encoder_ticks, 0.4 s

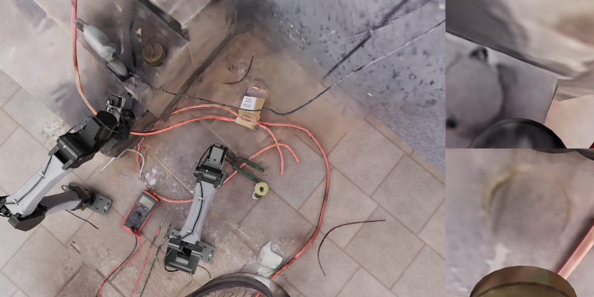R joints 6 99 75 -65 0 8, 308 -200 92, 0 0 -100, -2 -100 0, 61. L joints -20 84 86 -57 -14 -19, 367 152 258, 60 4 -80, 6 -100 -1, 62. Camera 339 -234 1205, 7 3 -100, 41 -91 0
2121,3171,2896,1310,2053,2135,61,1820,3007,3030,1400,1892,1834,62

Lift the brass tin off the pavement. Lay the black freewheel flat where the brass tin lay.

2121,3171,2896,1310,2053,2135,42,1811,2974,3053,1397,1854,1829,42
